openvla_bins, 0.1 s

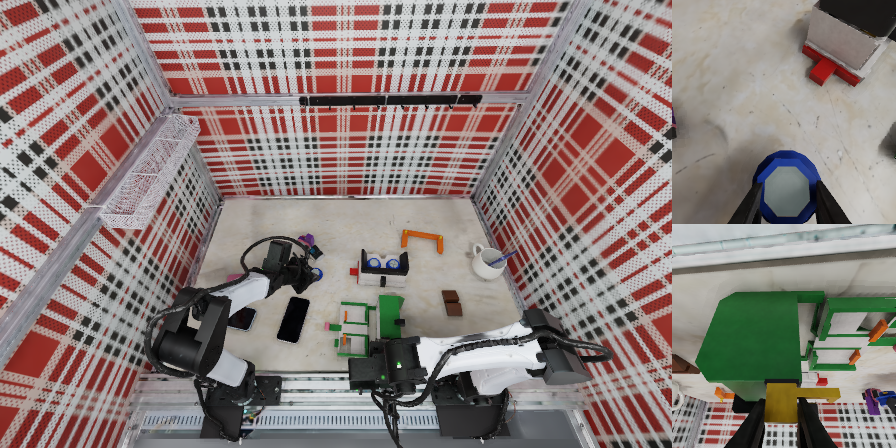R 135 325 720, 5 16 99, -100 -5 6, 20. L -76 166 912, 57 11 81, 59 63 -50, 37. Camera 885, 0 -63 -77

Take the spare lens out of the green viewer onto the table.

128 128 128 128 128 128 17 129 134 133 127 129 129 67
